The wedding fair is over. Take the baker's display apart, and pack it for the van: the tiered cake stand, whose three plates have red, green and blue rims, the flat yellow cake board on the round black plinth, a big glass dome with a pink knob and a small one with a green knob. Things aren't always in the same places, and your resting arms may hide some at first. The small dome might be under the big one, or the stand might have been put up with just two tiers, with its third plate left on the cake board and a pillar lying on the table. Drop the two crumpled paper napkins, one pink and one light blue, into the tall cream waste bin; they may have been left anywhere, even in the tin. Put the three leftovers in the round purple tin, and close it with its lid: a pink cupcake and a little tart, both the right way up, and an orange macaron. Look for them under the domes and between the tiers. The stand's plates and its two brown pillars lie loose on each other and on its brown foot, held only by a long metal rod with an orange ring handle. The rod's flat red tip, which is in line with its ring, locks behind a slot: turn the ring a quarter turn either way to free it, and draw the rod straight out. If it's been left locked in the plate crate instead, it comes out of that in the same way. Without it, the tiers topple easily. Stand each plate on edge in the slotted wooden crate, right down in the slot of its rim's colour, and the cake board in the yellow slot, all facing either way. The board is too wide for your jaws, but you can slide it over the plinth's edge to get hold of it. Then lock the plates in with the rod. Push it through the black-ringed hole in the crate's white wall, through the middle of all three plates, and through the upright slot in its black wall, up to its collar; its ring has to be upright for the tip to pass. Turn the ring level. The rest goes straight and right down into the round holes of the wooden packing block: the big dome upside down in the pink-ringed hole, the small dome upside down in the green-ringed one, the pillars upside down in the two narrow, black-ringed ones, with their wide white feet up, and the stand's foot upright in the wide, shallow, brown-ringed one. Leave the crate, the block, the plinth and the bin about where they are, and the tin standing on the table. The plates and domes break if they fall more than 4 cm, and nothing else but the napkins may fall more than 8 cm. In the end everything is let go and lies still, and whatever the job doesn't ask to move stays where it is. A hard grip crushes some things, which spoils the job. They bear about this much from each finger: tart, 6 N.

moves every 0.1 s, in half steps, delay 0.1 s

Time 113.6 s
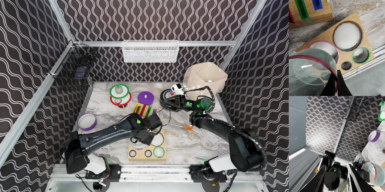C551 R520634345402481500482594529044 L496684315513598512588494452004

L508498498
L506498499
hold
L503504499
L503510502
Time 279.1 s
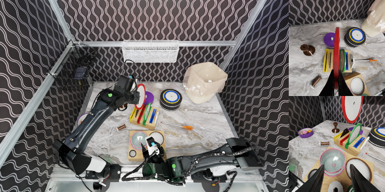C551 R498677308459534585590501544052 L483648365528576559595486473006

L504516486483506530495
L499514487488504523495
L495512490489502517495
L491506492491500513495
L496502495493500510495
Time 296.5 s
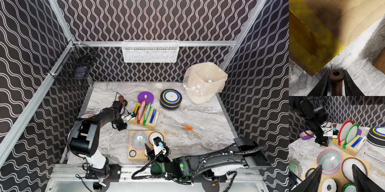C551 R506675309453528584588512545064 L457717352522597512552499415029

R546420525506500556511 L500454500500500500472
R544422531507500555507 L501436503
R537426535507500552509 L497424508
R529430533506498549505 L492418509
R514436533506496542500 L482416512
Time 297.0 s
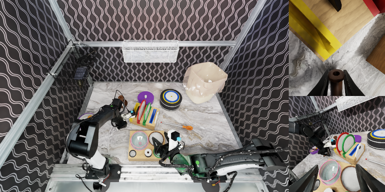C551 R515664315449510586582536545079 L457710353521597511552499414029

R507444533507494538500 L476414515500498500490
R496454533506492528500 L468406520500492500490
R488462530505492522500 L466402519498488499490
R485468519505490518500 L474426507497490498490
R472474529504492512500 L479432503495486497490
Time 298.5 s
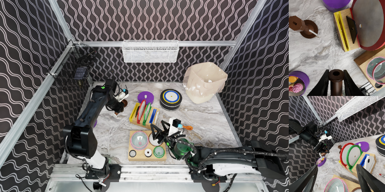C551 R511657328446498584573549548079 L457678361521596519586491450029

R502496501 L532454495507438481490
L533458493509438479490
L536468492507438478490
L538476489504438476490
L540476490505438474490
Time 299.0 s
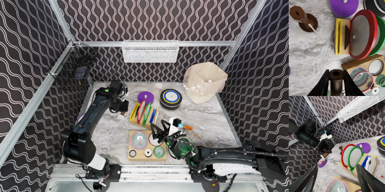C551 R511656328446498584573549548079 L465674358523594525596482481029

L540474490506438473490
L540474490507438471490
L541474491508438469490
L543474489508440469490
L544474490507440467490
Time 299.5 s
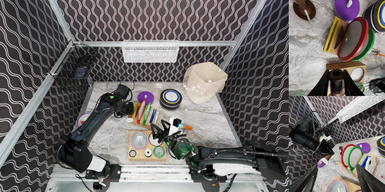C551 R511656328446498584573549548079 L476674353526591531594468513029

L544472490506440466490
L544472490504440464490
L544470490505440463490
L544468490503442462490
L544466490504442460490
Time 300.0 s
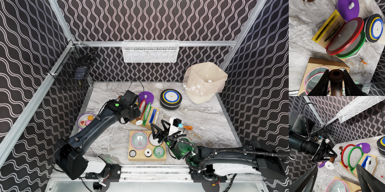C551 R511656328446498584573549548079 L486673348531587538579455541029

L545460496503444459490
L544458498502448461490
L530462505503460469490
L524456511506466473490
L522452514506470475490
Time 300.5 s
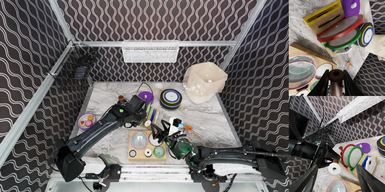C551 R511656328446498584573549548079 L495671345535584542558445561029

L524450515507474478490
L521446519509480482490
L518448524510486485490
L514456523508488488490
L511458519508492491490
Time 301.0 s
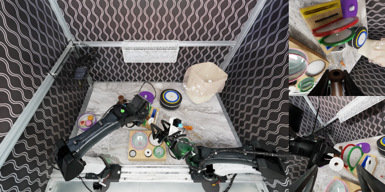C551 R511657328446498584573548548079 L498666346536581546547441566029

L510458518507492493490
L509460515507494493490
L506468513506494494490
L502474508505496496490
L500478507505496496490
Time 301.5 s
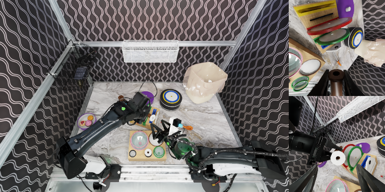C551 R511657328446498584573548548079 L500664348537580547544440567029

L500476507507496497490
L500476507507498497490
L500476507507498497490
L500480507505498496490
L500486504
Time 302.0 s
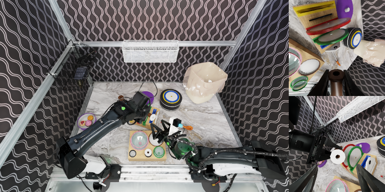C551 R511657328446498584573548548079 L500662349538579549543439566029

L499492502
L499494502
L497496501
L497496501
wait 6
R492500512
R487498525
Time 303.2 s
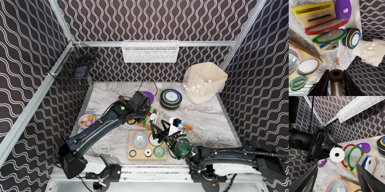C551 R511657328446498584573548548079 L500661349538578549543438566029

R477498533
R471500531
R470498524
R476494518501496506500
R479490515500496507500
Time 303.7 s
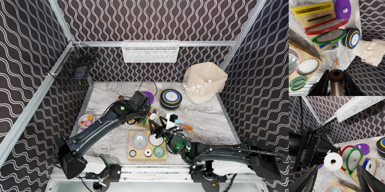C551 R508658335448500585575546546079 L500661349538578550542438566029

R481490514502498508500
R481490514501498506500
R481492514501498506500
R484490511501498506500
R488492507501498506500
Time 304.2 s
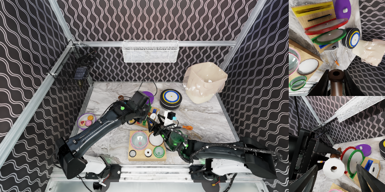C551 R506657338447500585575547547079 L500661349538578550542438566029

R491494503501498506500
R492494502501498506500
R492494502501498506500
R490492501501498506500
R490492501501498506500
R493492500501498506500
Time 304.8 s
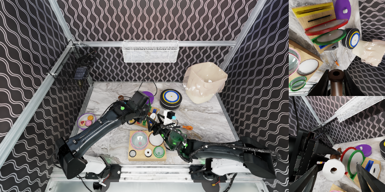C551 R506657338447500585575547546079 L499661349537578550542438566029

R494492498
R496492500
R497492498 L503500499
R497492498 L504502498
R497494498 L506502499
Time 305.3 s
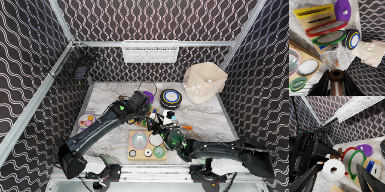C551 R505657338447499585574548547079 L499661349537578550542438566029

R497494498 L506502499
R497494498 L506502499
R497494498 L506502499
R497494498 L506502499
R498494499 L506502499
R498494499 L504502500
R498494499 L504502498
R498494499 L504502498
R498494499 L503502499
R498494499501498503464 L503502499
R498494499501498503464 L503502499
R503504502501502498480
R504516500499504494500 L493502507
R506518502497504493500 L493502507502496504490
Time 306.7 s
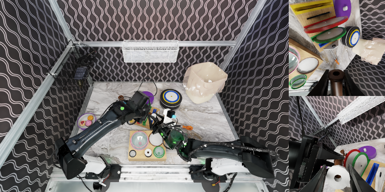C551 R504654338446496584571550549044 L501660348540578549542438566029

R506518502497504493500 L493504507
R506518502497504493460 L493502507
R506518502497504493460 L493504507
R503516499499502494461 L493502507
R503516499499502494461 L494502506
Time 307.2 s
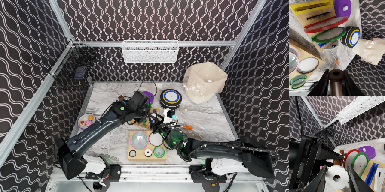C551 R505655339447496585572551548040 L501661348540578548543438566029

R503516499499500494461 L494502506
R503514499 L494502506
R503514499 L494502506
R501514498 L494500506
R501512498 L495500504
R501510498 L495498504
R501510498499500494490 L493498503
R500510500499500494490 L493498503
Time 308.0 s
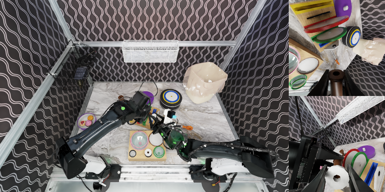C551 R505655339447496585572551548040 L501661348539578548543438566029

R500510500499500494490 L493498503
R500508500 L493498503
R500508500 L493498503
R500508500 L495498504
R500508500 L495498504
R500508500 L495498504
R500508500 L495498504
R500508500 L495498504
R500508500 L496498502502498501526
R500508500 L496498502502498501526
R500508500 L496498502502498501522
R500480500502500511490 L512500489494508494500
R499462502504500519490 L521500482492510490500
R499462502504500519490 L521500482492510490500
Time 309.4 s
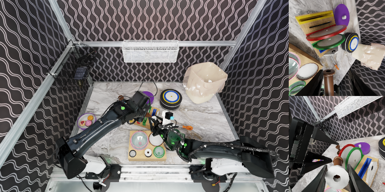C551 R506661338447504584577544547040 L498661351533578554542437565053

R499462502504500519490 L515492476492510490500
R497464501505500518490 L507484474493508493500
R499468502504500517490 L497468467494506494500
R499474502503500514490 L490456460495506497500
R505484489500500507490 L483446456495504497500
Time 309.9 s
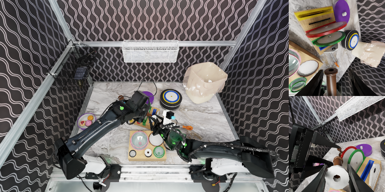C551 R505658338447499585574547547040 L498658349536577552542437565053

R510492478 L478448453494504498500
R511498462493500496490 L477462452494504501500
R515506455487502487490 L477472454492504505500
R510522452479504474490 L469478456492506509500
R502532453472504465490 L461476458494506513500
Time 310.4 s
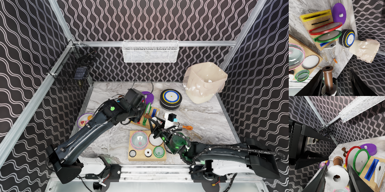C551 R505654330443500582571551549040 L494648343537576553542436564053

R490536456467506459490 L444480457499510521500
R488546456462506452490 L430484457503514525500
R487556458459506445490 L416490460504516534500
R484570461458504440490 L403494466506516539500
R489582465460504436490 L399500468507518545500
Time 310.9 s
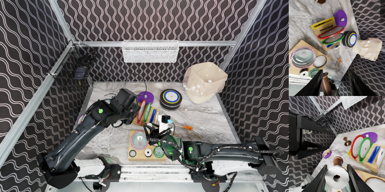C551 R497651319442526578577550541040 L482644337531579553553439559053

R496582466462504437490 L398506470507522548500
R506572473470502447490 L419508474505520541500
R504566472470500450490 L418516476505520544500
R501562469468498451490 L414524478503522547500
R501552472473498457490 L426526481501518543500
